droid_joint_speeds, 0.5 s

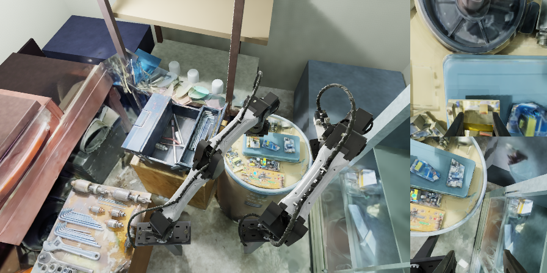R joints -44 70 91 -84 -8 -47, 191 -352 437, 42 -21 -89, 3 -97 24, 48. L joints -47 150 159 -87 -2 -38, 369 -184 254, 17 -13 -98, -16 -98 10, 29. Camera -184 31 1135, 53 0 -85, -3 -100 -1

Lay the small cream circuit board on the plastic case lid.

[0.00, 0.00, 0.00, 0.00, 0.00, 0.00, 0.49, 0.00, -0.02, -0.03, 0.01, 0.00, 0.00, 0.75]
